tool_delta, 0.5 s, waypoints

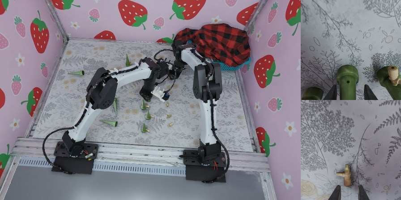R 151 850 640, -15 98 10, 45 -2 89, 22. L 6 841 493, -6 100 -3, -40 -5 -91, 35. Camera 876, 2 87 49, 100 -2 0

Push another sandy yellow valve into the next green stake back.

R499499511502499500478 L499501488504503499496
